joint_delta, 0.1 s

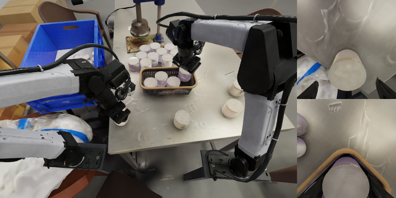R joints 29 120 100 -63 21 69, 406 -140 99, 28 -25 -93, -65 -76 1, 66. L joints -41 74 47 -56 0 -1, 167 158 80, 10 -8 -99, -64 -77 -1, 91. Camera -80 -1 562, 55 6 -83, 6 -100 -3

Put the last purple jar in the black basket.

R501505476525499501490 L500510488511505503501
